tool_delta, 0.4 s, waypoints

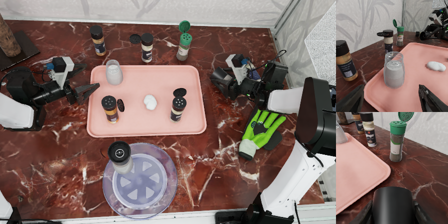R 243 666 474, -71 37 59, 63 -3 78, 53. L -183 635 424, 82 9 57, 57 0 -82, 78. Camera 711, 9 89 44, 100 -10 0

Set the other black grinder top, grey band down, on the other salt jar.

R507505511502501496459 L501497538499500500501
